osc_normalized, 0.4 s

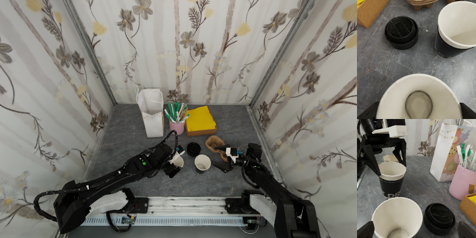R 206 -150 162, 25 96 -12, 96 -24 11, 93. L 185 64 132, 38 -54 -75, -83 -56 -2, 89. Camera -128 56 883, 63 -1 -78, 0 -100 1

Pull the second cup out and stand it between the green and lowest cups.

[0.092, -0.213, 0.067, -0.100, 0.053, -0.321, -1.00, -0.001, 0.004, -0.124, -0.001, -0.003, -0.002, -0.84]
